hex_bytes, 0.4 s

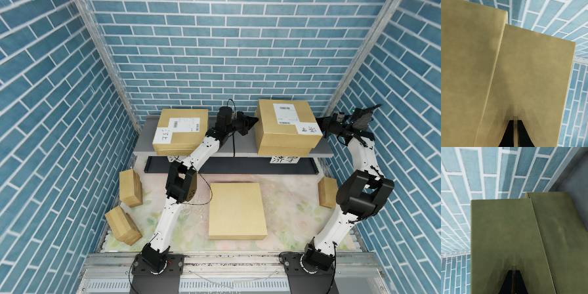R 449 566 642, -58 28 76, 23 96 -18, 2. L 180 577 655, 90 5 43, -5 -97 23, 3. Camera 881, 1 77 64, 100 -2 0

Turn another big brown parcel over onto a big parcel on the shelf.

8788D37EF7758B781FF7085675380283A86C7EBF63
